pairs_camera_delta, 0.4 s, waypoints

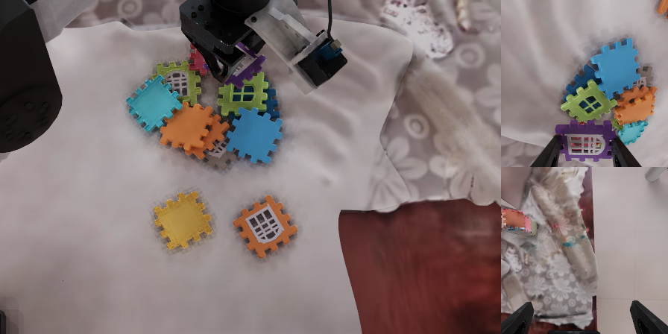R 439 -279 495, 0 -10 99, 99 -14 -2, 95. L -14 -113 746, -5 49 87, -66 63 -40, 50. Camera 711, -9 -35 -93

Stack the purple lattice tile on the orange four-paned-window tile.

R: position x=+0 y=+0 z=+0 | L: position x=+15 y=+60 z=-34 rotation rx=+4.8 ry=-11.2 rz=-31.4 grip=-10
